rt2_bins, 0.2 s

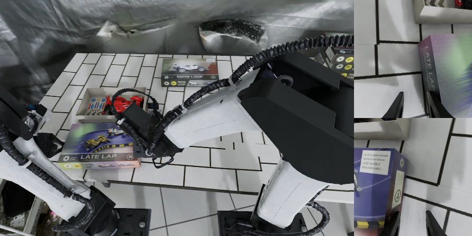R 215 109 21, 46 28 -84, 18 -96 -22, 34. L 204 385 27, 48 -29 -83, -10 -96 27, 33. Camera -107 3 549, 63 3 -77, 3 -100 -2

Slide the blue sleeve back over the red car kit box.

0 128 127 129 127 127 128 162 128 127 131 128 127 128 164
